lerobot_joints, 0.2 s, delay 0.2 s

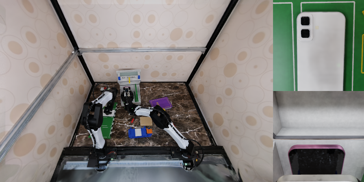R joints 53 147 107 33 48 5, 490 143 137, 99 9 -8, 9 -100 -1, 71. L joints -8 108 78 -64 -20 -96, 334 310 78, 1 34 -94, 100 -6 -1, 90. Camera -130 60 887, 64 -1 -76, -1 -100 0
{"right_j1.pos": 53.2, "right_j2.pos": 147.1, "right_j3.pos": 107.2, "right_j4.pos": 33.1, "right_j5.pos": 48.2, "right_j6.pos": 5.0, "right_grip.pos": 75, "left_j1.pos": -8.5, "left_j2.pos": 107.5, "left_j3.pos": 77.9, "left_j4.pos": -63.7, "left_j5.pos": -19.9, "left_j6.pos": -96.1, "left_grip.pos": 95}

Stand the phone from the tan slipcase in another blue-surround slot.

{"right_j1.pos": 53.3, "right_j2.pos": 147.1, "right_j3.pos": 107.3, "right_j4.pos": 32.0, "right_j5.pos": 48.2, "right_j6.pos": 5.2, "right_grip.pos": 97, "left_j1.pos": -8.1, "left_j2.pos": 107.7, "left_j3.pos": 77.1, "left_j4.pos": -60.9, "left_j5.pos": -19.6, "left_j6.pos": -95.6, "left_grip.pos": 94}
